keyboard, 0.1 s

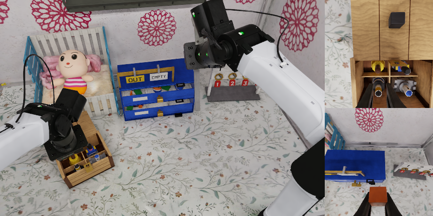R 96 437 571, -12 65 75, 98 -2 18, 22. L -273 646 396, -18 94 29, 86 1 51, 21. Camera 745, 0 76 66, 100 0 0

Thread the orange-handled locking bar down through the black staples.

R> a9 r13 w5 i3 j1 x12
